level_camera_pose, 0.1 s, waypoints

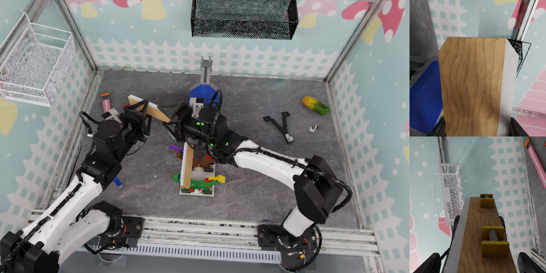R -118 653 443, -87 12 48, 5 99 -16, 74. L -176 662 471, 37 14 92, -5 -98 17, 55. Camera 944, 1 87 49, 100 -1 0
R471663361413512548505599484074 L456666368537514592495402517055

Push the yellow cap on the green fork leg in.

R475663358413513547506599484075 L456666368537513592495401516014
